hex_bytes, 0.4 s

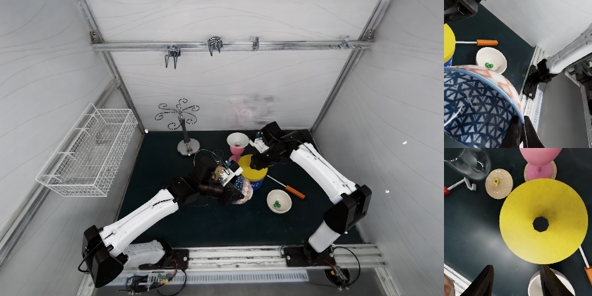R 154 665 458, -34 91 23, 85 20 48, 52. L 67 625 291, 88 48 1, 31 -55 -78, 5. Camera 888, 0 77 64, 100 0 0

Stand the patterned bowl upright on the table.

81E83E85F7788147927626F1751A65AEC3E79D6FFF
